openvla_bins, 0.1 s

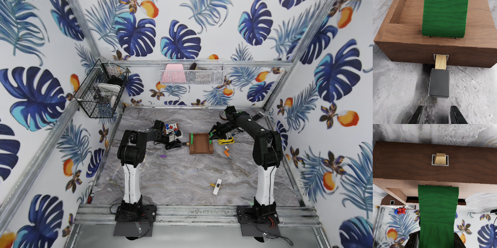R 153 75 971, -71 45 55, 5 80 -60, 35. L -48 134 1031, 79 32 52, 10 77 -63, 28. Camera 907, 0 -63 -78

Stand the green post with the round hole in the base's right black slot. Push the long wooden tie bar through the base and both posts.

128 128 128 128 128 128 92 126 128 128 129 128 128 75
